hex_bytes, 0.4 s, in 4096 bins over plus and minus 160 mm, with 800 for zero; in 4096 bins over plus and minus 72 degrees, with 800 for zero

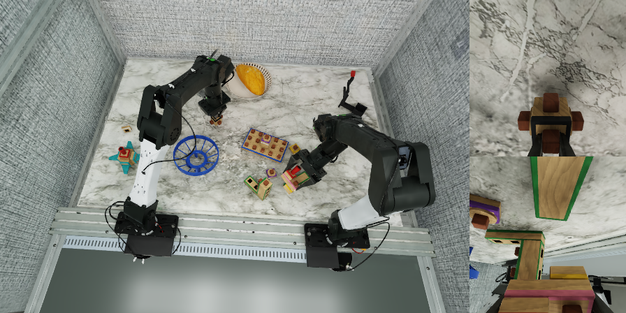R 190 771 318, -59 74 -32, 56 9 -82, 63. L -69 805 594, 1 100 2, 78 -2 63, 13. Camera 865, 0 89 46, 100 0 0

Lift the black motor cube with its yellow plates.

74371377B7CD8E447BC555E37895B871E72BB13FFF
